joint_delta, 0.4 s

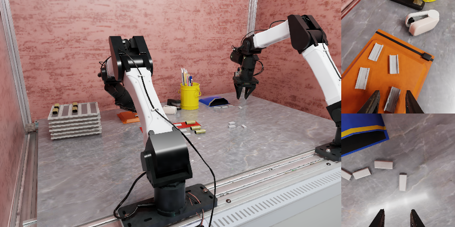R joints -1 128 109 -61 1 20, 475 -310 65, 17 -3 -99, -35 -94 -3, 36. L joints -2 146 121 -39 38 52, 570 170 37, 31 -64 -71, -90 -44 -1, 37. Camera -370 485 360, 85 -42 -32, -44 -90 0

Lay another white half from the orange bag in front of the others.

R500502506489517510501 L501509497507499502501
